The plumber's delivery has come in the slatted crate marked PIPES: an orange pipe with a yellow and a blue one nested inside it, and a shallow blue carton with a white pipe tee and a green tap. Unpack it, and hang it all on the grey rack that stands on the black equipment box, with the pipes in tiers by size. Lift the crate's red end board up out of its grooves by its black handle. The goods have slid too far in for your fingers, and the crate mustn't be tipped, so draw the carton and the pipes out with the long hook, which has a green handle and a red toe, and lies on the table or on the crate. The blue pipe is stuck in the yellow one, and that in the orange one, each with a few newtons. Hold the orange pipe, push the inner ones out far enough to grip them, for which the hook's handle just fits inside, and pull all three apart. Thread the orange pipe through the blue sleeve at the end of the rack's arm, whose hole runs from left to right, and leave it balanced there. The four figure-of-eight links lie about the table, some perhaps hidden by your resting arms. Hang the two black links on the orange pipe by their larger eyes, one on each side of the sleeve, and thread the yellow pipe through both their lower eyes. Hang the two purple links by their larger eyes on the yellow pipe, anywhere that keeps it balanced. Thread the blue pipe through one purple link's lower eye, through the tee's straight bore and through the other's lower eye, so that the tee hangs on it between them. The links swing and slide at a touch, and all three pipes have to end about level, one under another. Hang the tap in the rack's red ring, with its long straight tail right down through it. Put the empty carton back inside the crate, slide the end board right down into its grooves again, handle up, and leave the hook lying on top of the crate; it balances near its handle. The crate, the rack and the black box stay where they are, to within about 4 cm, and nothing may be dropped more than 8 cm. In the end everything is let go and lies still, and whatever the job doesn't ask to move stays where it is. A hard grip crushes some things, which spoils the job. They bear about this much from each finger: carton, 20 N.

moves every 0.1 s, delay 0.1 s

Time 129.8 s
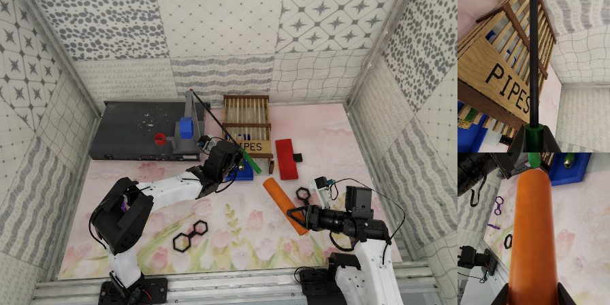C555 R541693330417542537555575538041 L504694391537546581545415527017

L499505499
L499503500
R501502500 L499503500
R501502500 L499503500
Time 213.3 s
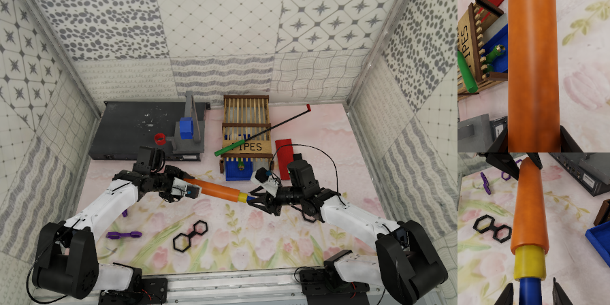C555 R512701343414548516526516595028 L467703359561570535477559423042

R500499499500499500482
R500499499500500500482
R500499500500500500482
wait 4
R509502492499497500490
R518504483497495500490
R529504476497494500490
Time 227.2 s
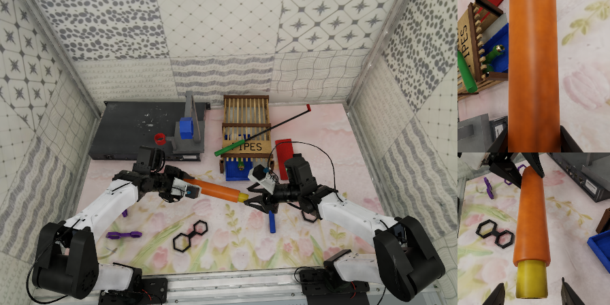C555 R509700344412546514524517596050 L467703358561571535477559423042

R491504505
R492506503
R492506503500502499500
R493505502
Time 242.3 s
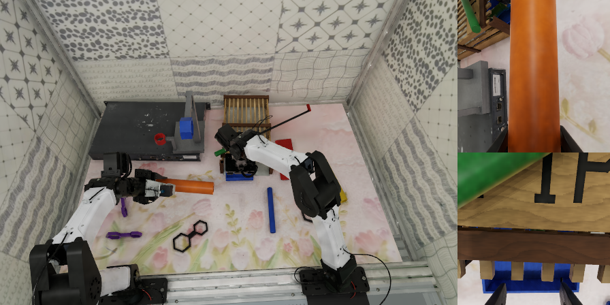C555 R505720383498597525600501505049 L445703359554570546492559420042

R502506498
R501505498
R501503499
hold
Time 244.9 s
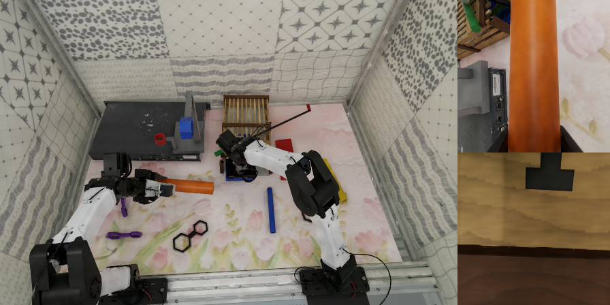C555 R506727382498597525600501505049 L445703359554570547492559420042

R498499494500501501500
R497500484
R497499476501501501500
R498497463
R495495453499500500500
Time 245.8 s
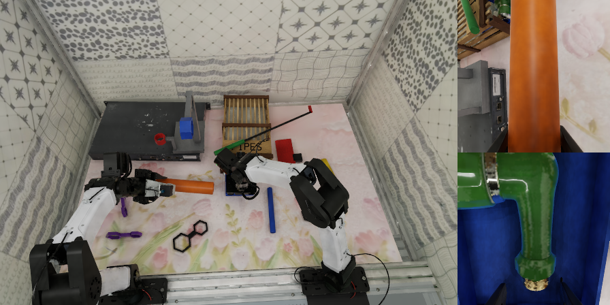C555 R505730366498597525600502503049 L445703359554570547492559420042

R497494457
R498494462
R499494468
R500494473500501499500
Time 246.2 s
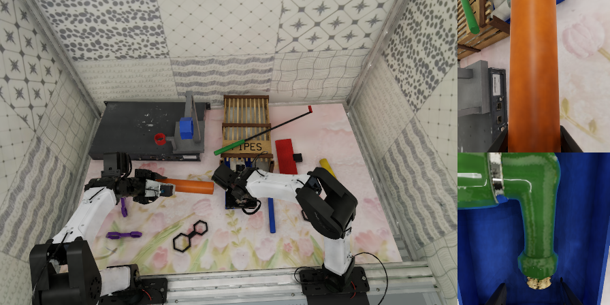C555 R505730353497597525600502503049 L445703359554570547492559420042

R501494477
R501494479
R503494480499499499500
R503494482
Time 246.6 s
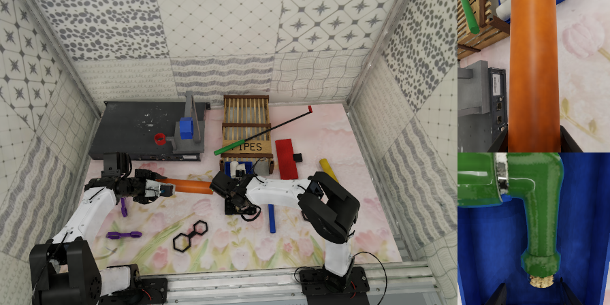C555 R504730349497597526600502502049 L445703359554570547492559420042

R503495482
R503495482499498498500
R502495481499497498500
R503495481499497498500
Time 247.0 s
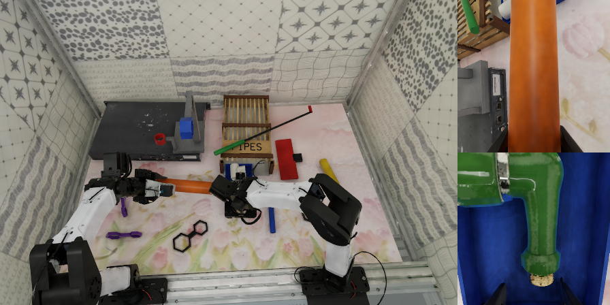C555 R504729347497596526600502502049 L445703359554570547492559420042

R503495484499498498500
R504495487
R504495489
R504495490
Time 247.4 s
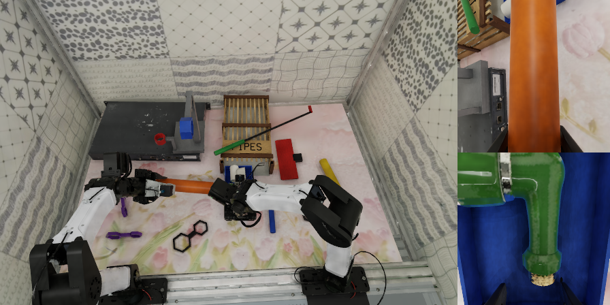C555 R503729345497596526600502503049 L445703359554570547492559420042

R505495490499498498500
R504496491
R504497494
R502498498
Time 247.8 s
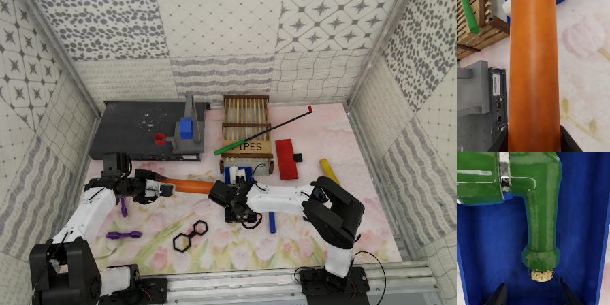C555 R504729342498597526600501504049 L445703359554570547492559420042

hold
hold
hold
hold
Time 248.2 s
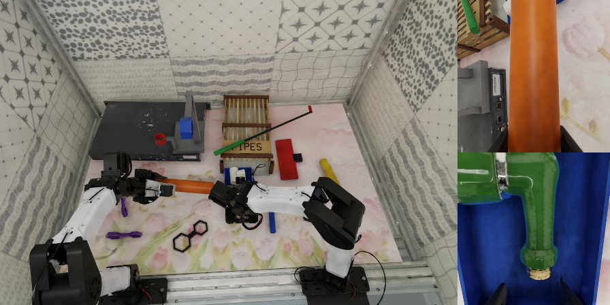C555 R505729342499597525600500504049 L445703359554570547492559420042

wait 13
R503491499499499499500
R506482497497499498500
R498468499497494501500
R487458503497489506500
R471456510498473520500
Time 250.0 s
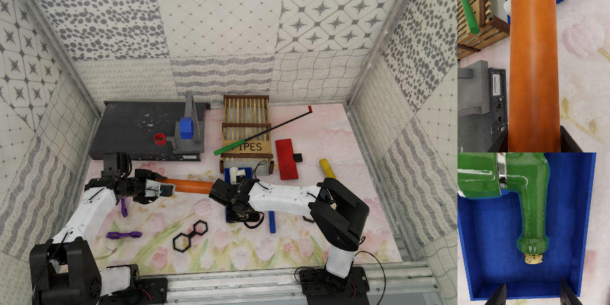C555 R504721341497597523600501509049 L445703359554570547492559420042

R462460514499459530500
R462466518502452535507
R460472519507449537507
R460475517514449536515
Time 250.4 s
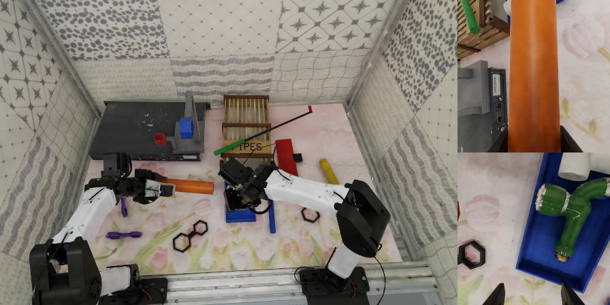C555 R499710345468593516590524537054 L445703359554570547492559420042

R460473517521450536511
R462470517528454536506
R464467517534457536500
R469469516535461533500
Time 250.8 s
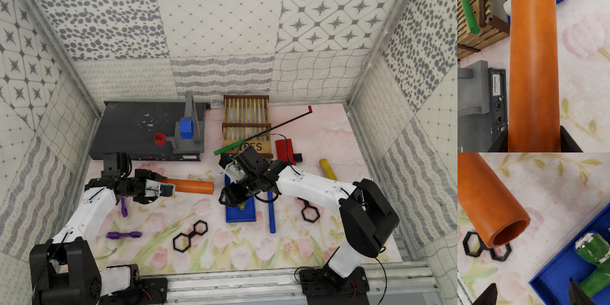C555 R492706349438578507557539572066 L445703359554570547492559420042

R472471516536464531500
R476475515532469527500
R479483513528474524500
R484491508518481517500
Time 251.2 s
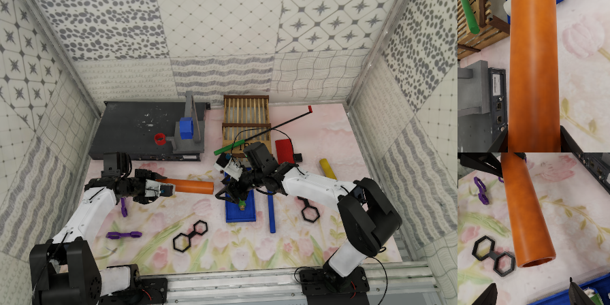C555 R488700352418557504522526594066 L445703359554570547492559420042

R488496504511487511500
R492496502507492508500
R494497503505495506500
R495499503503496505500
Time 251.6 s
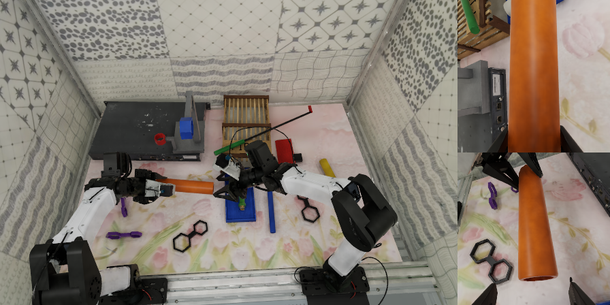C555 R485699353413550500510517598066 L445703359554570547492559420042

R496501502502497504500
R497502502501497503500
R498501501
hold
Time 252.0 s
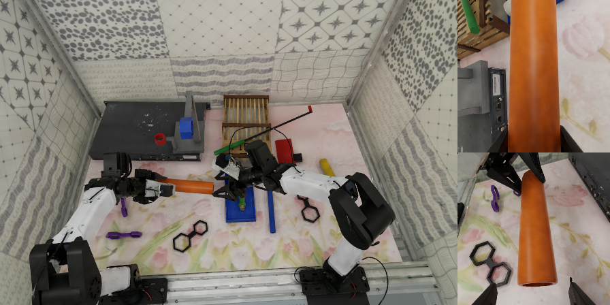C555 R485699353412547498507516598066 L445703359554570547492559420042

hold
hold
hold
hold
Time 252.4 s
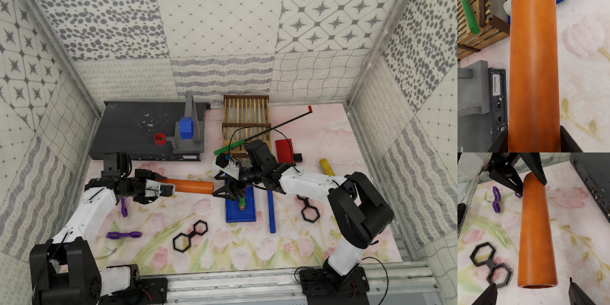C555 R484698353411546498506516599066 L445703359554570547492559420042

R494503502500501500500
R488505504500501501500
R484506505
R487503505
R486498503501501502492
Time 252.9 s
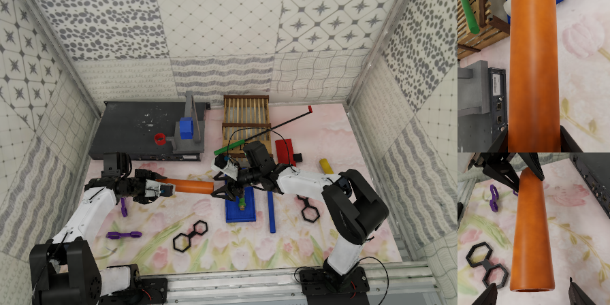C555 R483702354411546497506518598066 L445703359554570547492559420042

R486495504502501502492
R486496505502501502495
R486498504
R486497505
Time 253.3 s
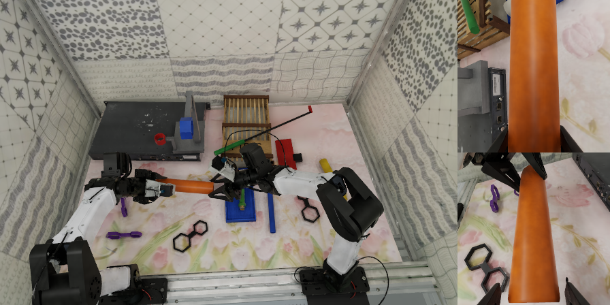C555 R481704354411545496505518598059 L445703359554570547492559420042

R485496505
R487494506
R490494506
R493493506
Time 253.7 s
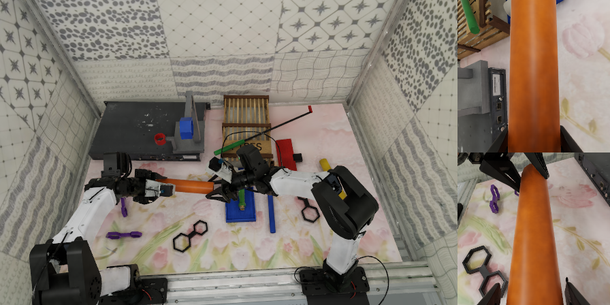C555 R478705353411545496504518598059 L445703359554570547492559420042

R493493505
R494493505
R494493505
R495494504
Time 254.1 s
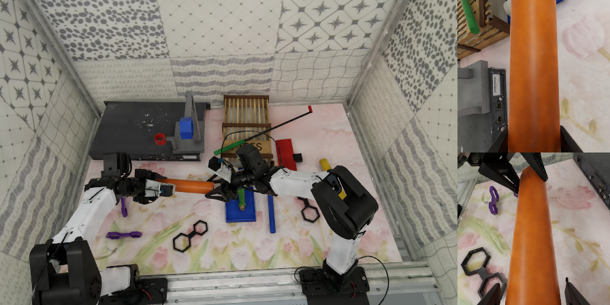C555 R478704354410544497505517598059 L445703359554570547492559420042

R497497502
hold
hold
hold
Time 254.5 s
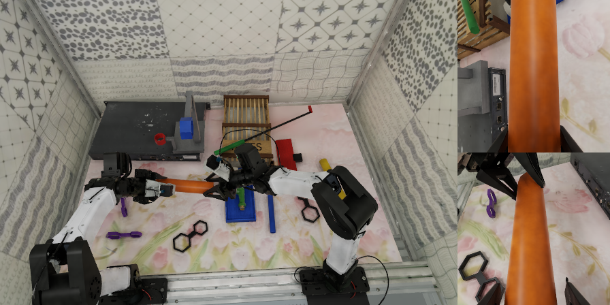C555 R477703355410544498506516599059 L445703359554570547492559420042

R500500500500499500460
R500500500500499500460
R500500500500499500460
R500500501500500500460
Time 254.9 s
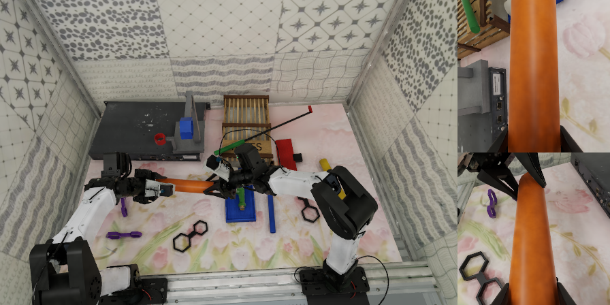C555 R477703355410544498506516599041 L445703359554570547492560420042

R500500501500500500460
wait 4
L501500499499500500523
L501500499499500500523
L500500499499500500521
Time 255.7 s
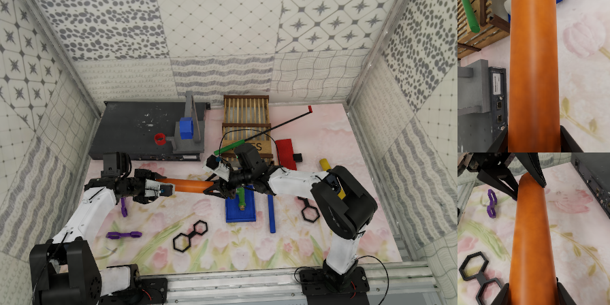C555 R477704355411545498506517598041 L445703359554570547492560420064

R500498500
R499495500
R499495500
R499495500
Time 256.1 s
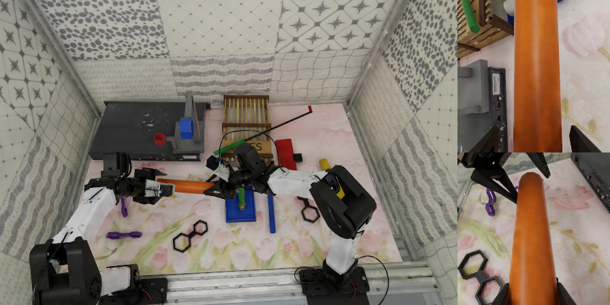C555 R477704355411546498506517598041 L445703359554570547492559420064

R500495500
R500495500
R499495500
R499495499 L500499501
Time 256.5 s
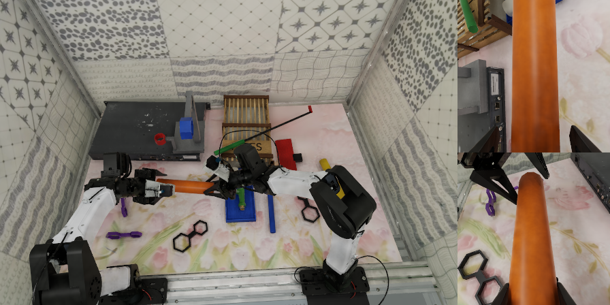C555 R477704355411546498506517598041 L445703359554571546492559419064

R499496500 L500499502
R500496500 L500499501
R500496500
R500497499
R500497499
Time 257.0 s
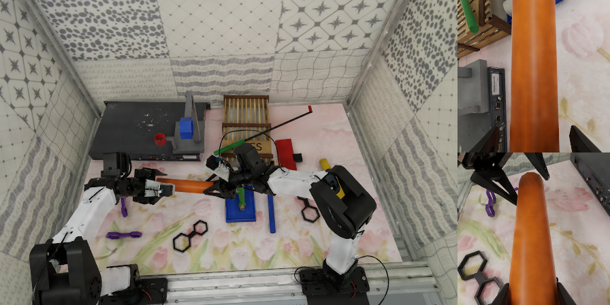C555 R477704355411545498506517598041 L445703359554571546492559419064

R500497499
R500498499
R500498499
hold
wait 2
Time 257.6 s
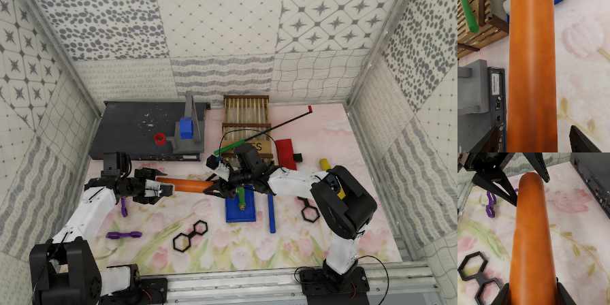C555 R476703355410544498506516599041 L445703359554571546492559419064

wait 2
R510501496500498500490
R520501493500497500490
R536505487499497498490
R549512485497498496490
R549504474497498493490
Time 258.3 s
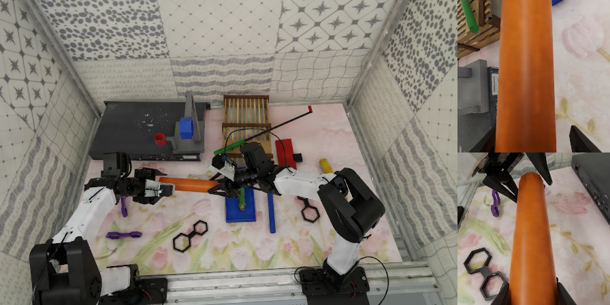C555 R485701354410543498504514599041 L445703359554571546492559419064

R544493463498496491490
R541471463500494492490
R542458469501493493490
R545454478500493493490
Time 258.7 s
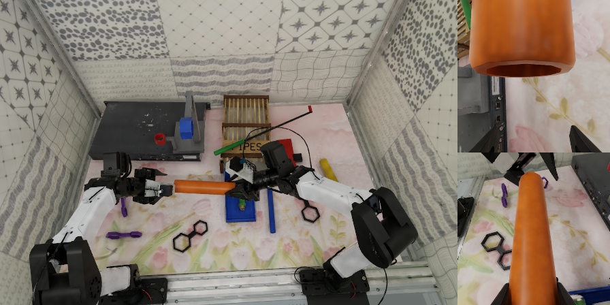C555 R498689347411546499502507600041 L445703359554571546492559419064

R545450484500494494490
R543448485501493495490
R541448484501492495490
R536454505503493496490 L501501498
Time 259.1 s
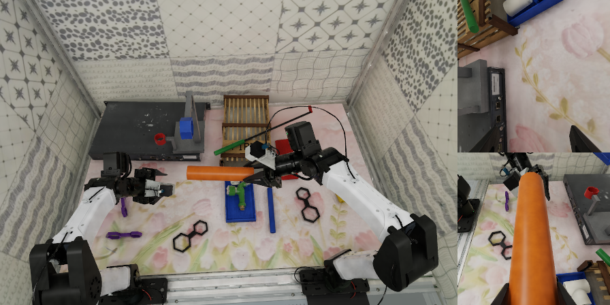C555 R511666349412547503501494600041 L445703359554571546492559419064

R532460525504494497490 L501502495498501500500
R522484550502496497490 L494492489
R514505565499497497490 L486482483
R507517560496497498490 L479471482500501500500
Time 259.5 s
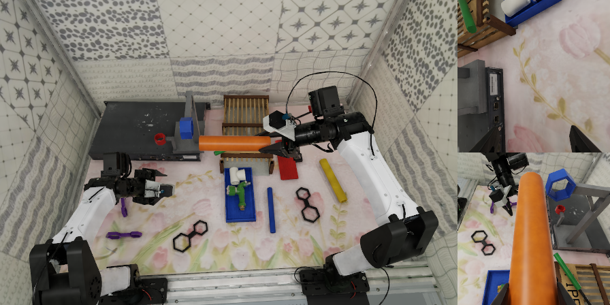C555 R519651366412546510500479598041 L443702357553572545492557418064

R504517553496497499490 L476464484503500500500
R502513528495497500490 L486476485
R501509508494497500490 L496489486499503499500
R500509496492497501490 L503499488497504498500
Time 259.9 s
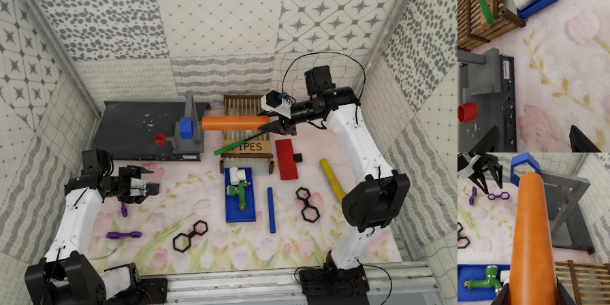C555 R519653380413548511498475597041 L437693355551570549493561421064

R500509495492498501490 L503500492498503498500
R500511496491499501490 L502498495
R500512497491499501490 L501498497
R500512498492499501490 L500498498
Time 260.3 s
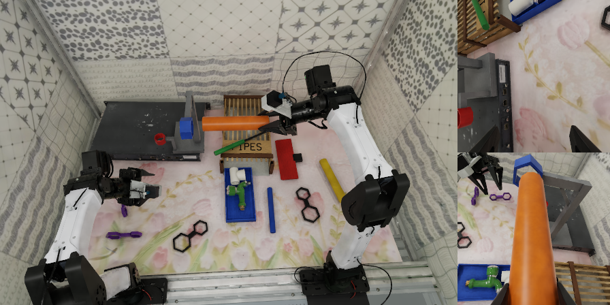C555 R519653379412547509497477597041 L437694353553571547492559420064

R500510499494499500490
R500506500496500500490
hold
R500498499
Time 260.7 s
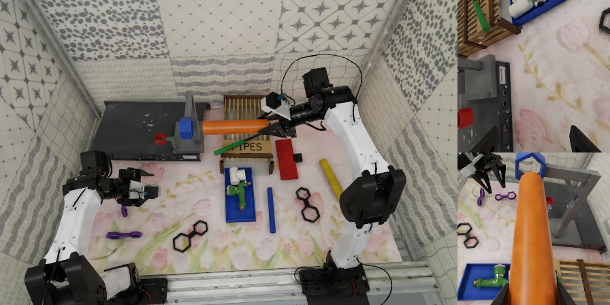C555 R519656379412548505496483598041 L437693353554570546492559420064

R500497500
R500498500
R500498500
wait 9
R494498501
R490498501
R487498502501500501490
R489499501
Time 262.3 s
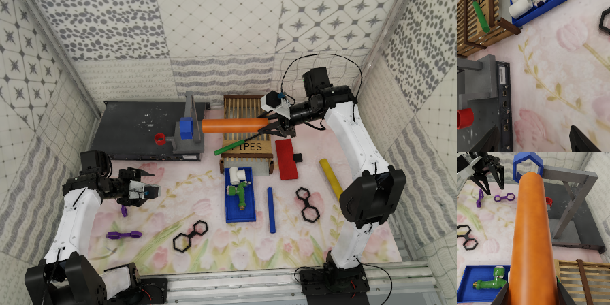C555 R518655380412547506498483598041 L437693353554570546492559420064

R488501499
R489503498
R488504497
R488504496500499499490
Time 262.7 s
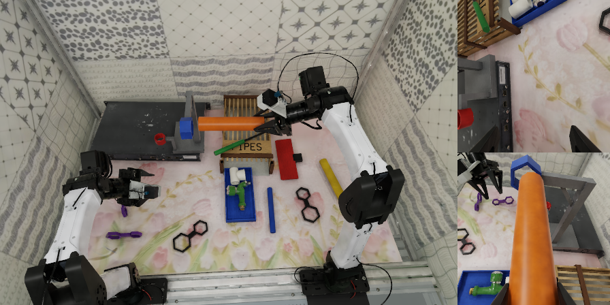C555 R516654380411546506498482598041 L437693353554570546492559420064

R489503496
R492503497
R495504497
R497504497
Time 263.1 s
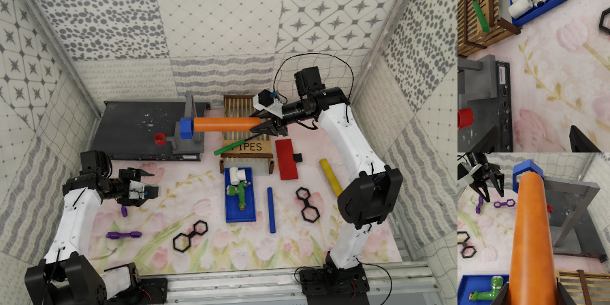C555 R513654380411545505497482598041 L437693353554570546492559420064

R498505497
R498504497
R498504497
R498504498
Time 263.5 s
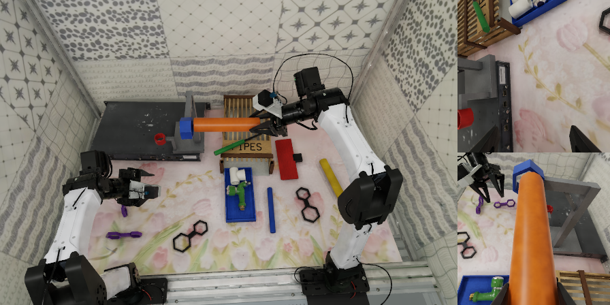C555 R513654379411545505497482598041 L437693353554570546492559420064

R499504500
R500503501
R501502501
hold
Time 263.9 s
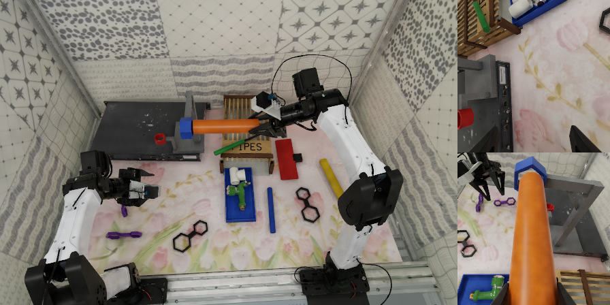C555 R513655379412546506497482598041 L437693353554570547492559420064

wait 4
R499499500500499500490
R498499499
R498499499
R498499499
hold
hold
hold
R497499499
R494498499
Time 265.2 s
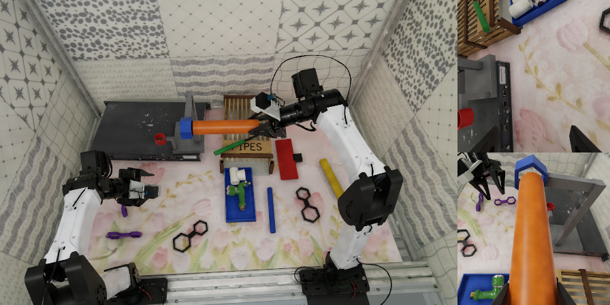C555 R512656379412547505496482598041 L437693353554570547492559420064

R494498499
R493498501
R492498502
R491498502
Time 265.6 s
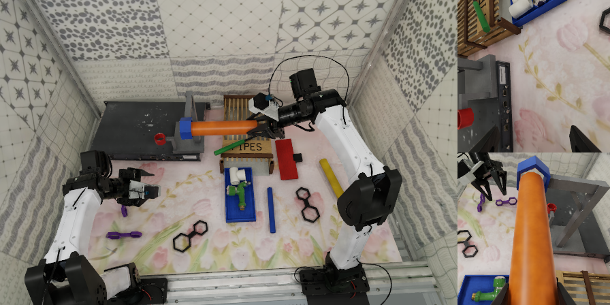C555 R511655378412547505496483598041 L437693353554570547492559420064

R493499501
R496499501
R498499501
R498499501
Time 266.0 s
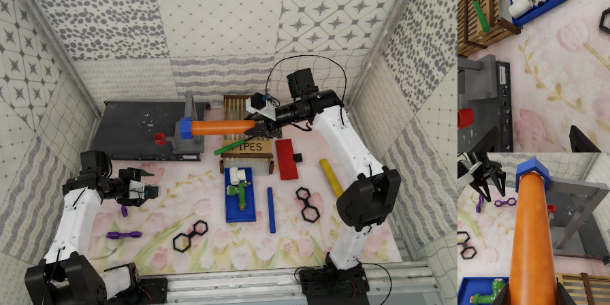C555 R509655378412547505496482598041 L437693353554570547492559420064

R498499501
R498499501
hold
hold
hold
